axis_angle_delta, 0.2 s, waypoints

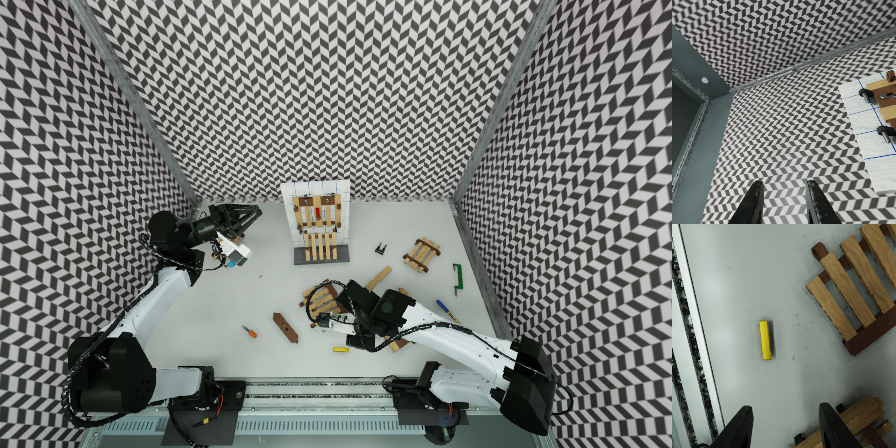R 129 -94 118, 10 29 -95, 99 -12 7, 39. L 336 143 392, 35 -93 14, 40 1 -92, 25. Camera -113 -59 887, 63 1 -77, 0 -100 -1

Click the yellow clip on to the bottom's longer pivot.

right position: -1.0 1.2 -5.0; rotation: -0.26 0.79 0.56 4.0; gripper: 4.0
left position: 0.0 0.0 0.0; rotation: 0.90 0.44 0.05 0.1; gripper: 2.5
